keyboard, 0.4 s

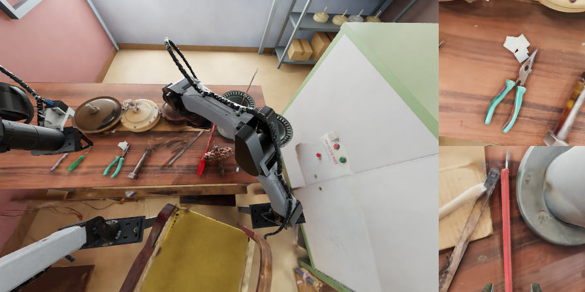R -31 492 325, 30 91 27, 94 -24 -23, 26. L -425 405 182, -6 95 32, 98 0 18, 29. Camera 588, 4 91 42, 100 -5 0

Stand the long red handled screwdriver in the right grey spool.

R> a9 f27 w2 k4 q1 j5 x1 L> w1
